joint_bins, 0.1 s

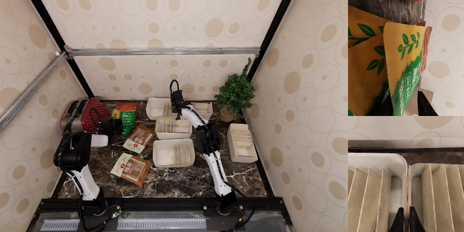R joints 24 142 127 -35 17 18, 600 -99 92, 68 -3 -73, -2 -100 2, 10. L joints -3 108 49 31 1 -90, 492 301 67, 87 -2 -49, 49 0 87, 32. Camera -123 -58 889, 63 0 -78, 0 -100 0

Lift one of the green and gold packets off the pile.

130 133 137 123 130 131 7 128 128 127 128 128 128 60
